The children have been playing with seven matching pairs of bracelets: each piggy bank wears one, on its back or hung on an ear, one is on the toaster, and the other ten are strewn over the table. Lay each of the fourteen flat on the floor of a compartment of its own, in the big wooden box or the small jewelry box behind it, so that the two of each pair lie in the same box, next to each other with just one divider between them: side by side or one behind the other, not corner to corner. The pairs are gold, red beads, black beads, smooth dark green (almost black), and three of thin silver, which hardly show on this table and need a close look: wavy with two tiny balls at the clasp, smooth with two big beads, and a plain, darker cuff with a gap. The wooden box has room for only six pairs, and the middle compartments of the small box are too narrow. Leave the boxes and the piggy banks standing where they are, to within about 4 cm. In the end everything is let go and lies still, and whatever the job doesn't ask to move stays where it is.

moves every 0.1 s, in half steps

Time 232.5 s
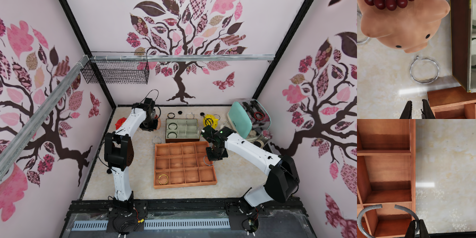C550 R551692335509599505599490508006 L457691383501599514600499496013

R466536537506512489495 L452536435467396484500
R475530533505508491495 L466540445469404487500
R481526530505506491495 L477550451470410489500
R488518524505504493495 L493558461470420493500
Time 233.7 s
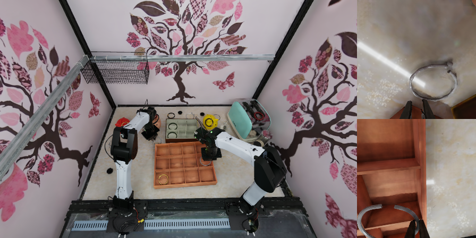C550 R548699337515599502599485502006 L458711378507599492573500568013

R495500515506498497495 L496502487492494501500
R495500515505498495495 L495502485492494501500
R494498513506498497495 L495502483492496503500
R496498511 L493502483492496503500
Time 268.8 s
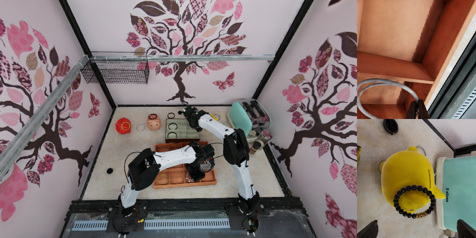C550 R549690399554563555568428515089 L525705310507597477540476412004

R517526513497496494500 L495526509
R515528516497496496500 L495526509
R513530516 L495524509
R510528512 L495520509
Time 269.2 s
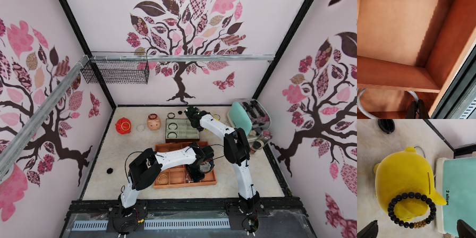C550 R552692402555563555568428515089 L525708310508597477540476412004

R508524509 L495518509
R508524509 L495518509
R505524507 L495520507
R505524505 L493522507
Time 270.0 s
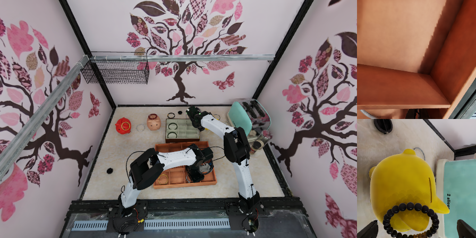C550 R554694404556562555567427514089 L525712310508597477540476412004

R500516498 L495508509
R500516498 L495508509
R500516498 L495508507
R499516496 L495508507
R499516496 L495506507
R499516496 L495506507
R499516496 L495506507
R499516496 L495506505
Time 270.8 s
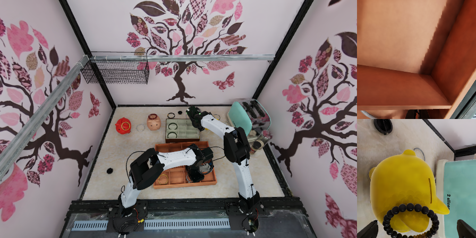C550 R554694404555562555567427514089 L525712311508597478540476411004

R499516496 L495506505
R500512498 L495506505
R498506500 L495506505
R498504500 L495506505
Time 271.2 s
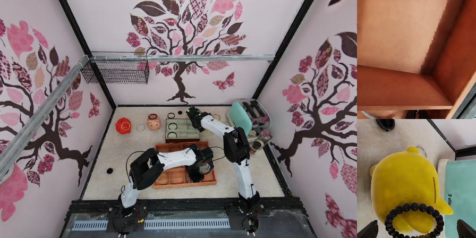C550 R554696404556562555566427516089 L525712311508597478539477411004

R498504500 L494506503
R498504500 L496504503
L496504501
L496504501
L496504501
L496504501
L498504500
L498504498
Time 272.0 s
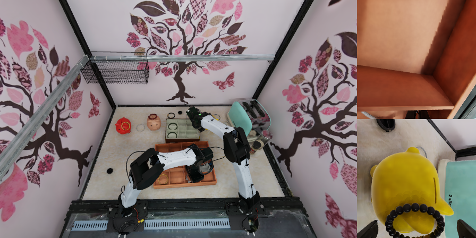C550 R554696404555562555566427516089 L525712311507597479538477410004

L498504498
L498504498
L496504501
R500502500500500500460 L498504500498498500514
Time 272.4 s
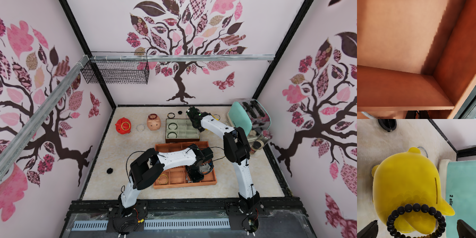C550 R554696404555563555567427517080 L525713311507597479538477410005

R500502500500500500460 L498504498498498500509
R500502500500500500460 L495492497498500502506
R500502500500500500460 L495474497
R502500500500500500460 L497450496
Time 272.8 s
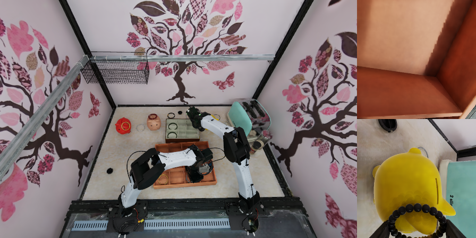C550 R554696404555563555567427517062 L524714311505597478539478410013

R502500500500500500460 L500430498
R500500498 L507410503501498494500
L509400506504498489500
L495400529513492483500
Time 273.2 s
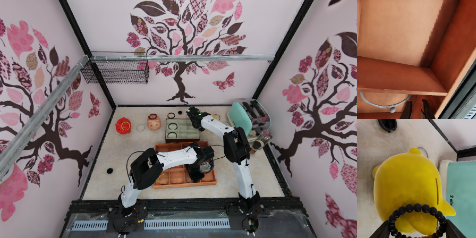C550 R554696404555563555567427517062 L524708311505598478539478410013

L480402550521486480500
R499492492 L453408581533476478500
R498484488498500498490 L428420598541468479500
R495464483 L408434612549460481500
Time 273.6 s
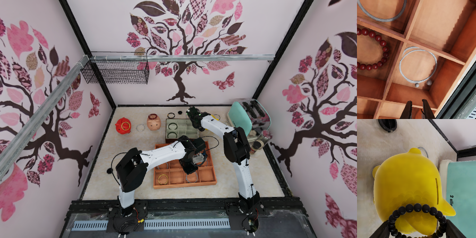C550 R554696404555563555567427517062 L514699322512599492548487413013

R490446479 L404438623558454482500
R486432476 L399442630562450483500
R477422476503500506490 L395444632566446484500
R463434454499500518490 L390448633567444486500
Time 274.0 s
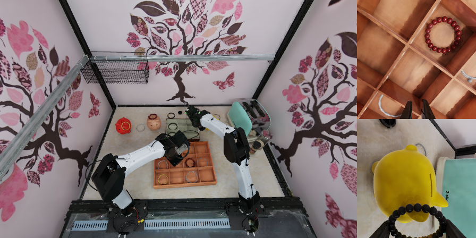C550 R553693401555565553566427520062 L495696338514597521567506426013

R453448431493500530490 L388448634569440488500
R435460406487506551490 L384448634569438490500
R419468388481512566490 L381446633572436491500
R412484380474522574490 L379444629572434493500
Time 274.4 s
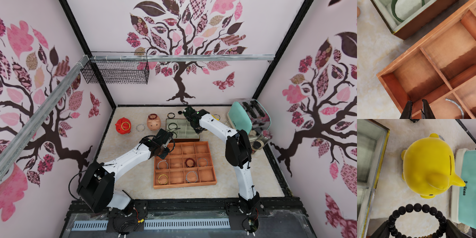C550 R543691390541579546580445524062 L474696354501588548585524453013

R409500376467528577490 L376438627574434495500
R412510383464532573490 L373436622573434497500
R415512389463534567490 L369432619573432497500
R421508398465532557490 L371432608569434500500
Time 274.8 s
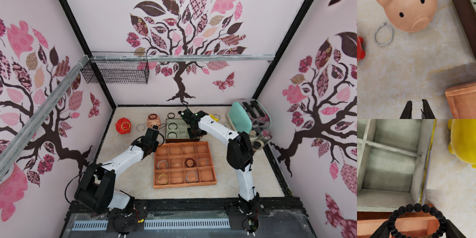C550 R531696376518595527596477518062 L453695368479572566593536490013

R423504408466530551490 L374438602563436503500
R432500416471526542490 L381448588554442505500
R442498427473522533490 L388450579550444505500
R455498439478518524490 L398448569545450504500
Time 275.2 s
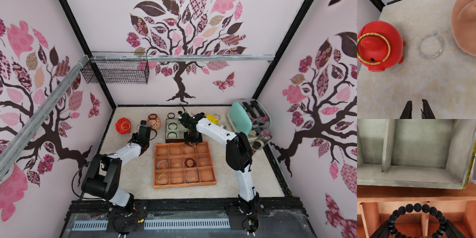C550 R522701365503599511600496509062 L434696379456559567588542521013

R461494450483512517490 L408444563541456505500
R473494464488508510490 L421438561539462503500
R483496473491506506490 L432434561537466504500
R490494479492504503490 L449438556535472502500
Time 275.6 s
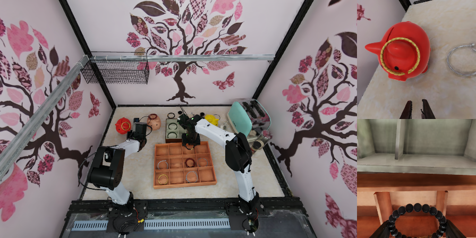C550 R518701362498600506600502505062 L422696385442552562581544539013

R495494483494502501490 L456444548529478501500
R497494484 L468450538526484499500
R498494486 L477450532524488498500
R498494486 L486450527522490498500
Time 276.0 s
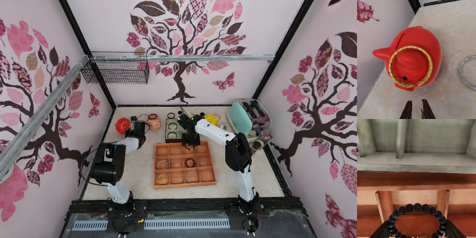C550 R518701361497600505600503504062 L418696387437550560578544545013

R498494486 L490450526522492496500
R500494486 L492450524522492496500
R498494486 L492454522520494497500
R498494488 L494454521520494497500
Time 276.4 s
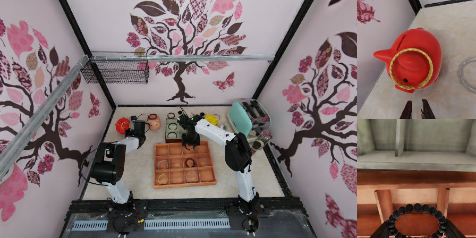C550 R518701361497600504600502504062 L418696388437549560578544545013

R498494490 L494454521520494497500
R496494491 L494454521520494497500
R496494491 L494454521520494497500
R498494490 L494454521520494497500
R499494492 L493458519518494499500
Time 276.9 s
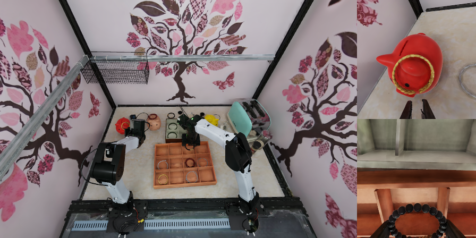C550 R518701361497600504600502504062 L417693389437547561577541548013

R499494492 L496470513514496500500
R499494492 L497480505508498499500
R499494492 L498488502
R499494492 L498488502
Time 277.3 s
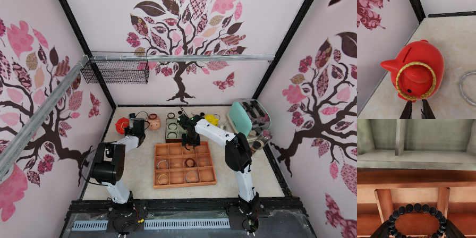C550 R518701361497600504600502504062 L417692390436546562577539550013

R499494492 L500488502
R499494492 L500488502
R497494492 L500490502
R497494494 L500490502
R498494498 L500490502
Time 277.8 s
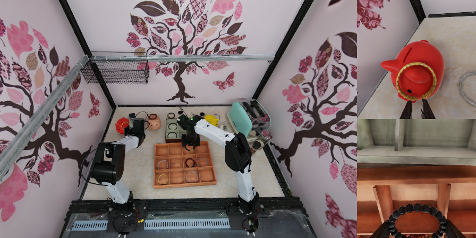C550 R518701359498600503600502504062 L417692390436546562577539551013

R498494500 L500490502
R498494502 L500490502
R498494502 L500490502
R498494502 L500490502
R498494502 L502492500
R498494502 L502492500
R498494502 L502492500
R494502499498500502490 L502492500502500500540
R491508497496498503490 L502492500502500500540
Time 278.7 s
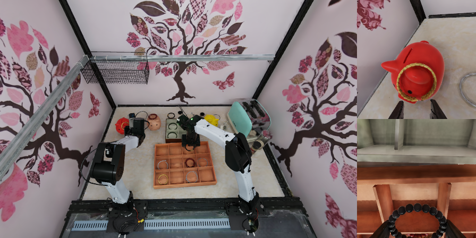C550 R518701359498600502600502504062 L417691391436545562577539551041

R489512496494498501490 L502492500502500500540
R489516496494496501490 L502492500502500500534
R491518497 L502492500502500500526
R495516497 L502492500500500500509
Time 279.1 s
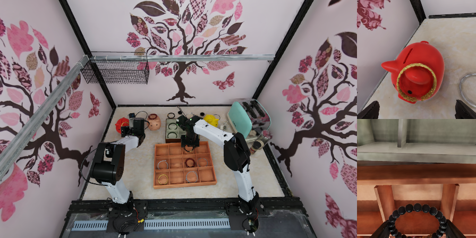C550 R517703359497600500600503504062 L417691391436545562577539551086

R498516498 L502492500
R498520500 L502494498
R498524500 L500498498494498501500
R500526498 L498502500490494502500
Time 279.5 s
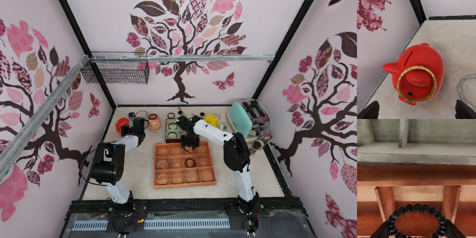C550 R517704359497600500600503504062 L417690391436545562577538552086

R500528498 L497504505482486503500
R500528498 L497514507472480505500
R498528500 L494532503463476509500
R498530500 L495548493455476510500
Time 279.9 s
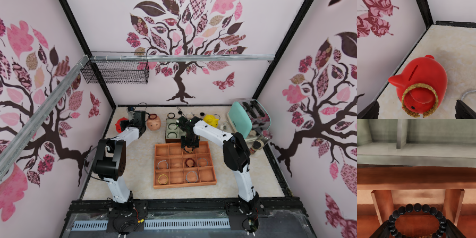C550 R517706359497600500600503504062 L415685397430547554571541558086

R500530498 L493556483457482510500
R500530498 L489556482463486511500
R500530498 L483554483473492507500
R498528498 L481550487479496506500
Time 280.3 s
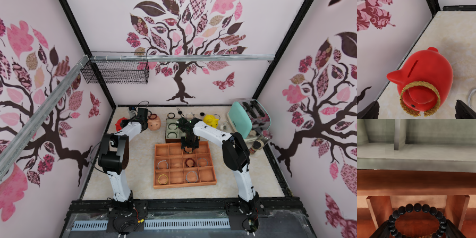C550 R517708359497600500600503504062 L414689397426550544566549557086

R500526498 L484544491485498505500
R500524498 L481540495487498504500
R500524498 L481542497487500504500
R500524498 L482542501487500504500
